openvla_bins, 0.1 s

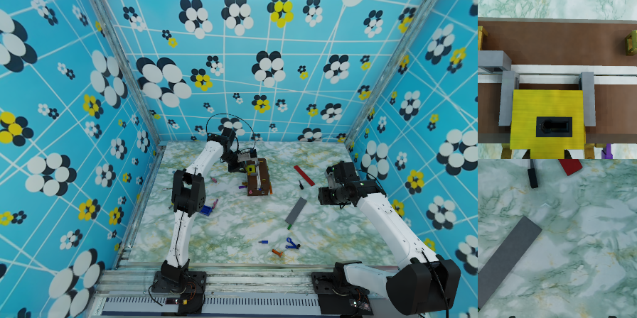R 363 160 806, 2 27 96, 100 -1 -1, 57. L 28 50 945, 58 51 64, 3 77 -64, 20. Camera 883, -1 -64 -77

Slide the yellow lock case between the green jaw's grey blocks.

128 128 128 128 128 128 158 129 128 128 128 128 128 0
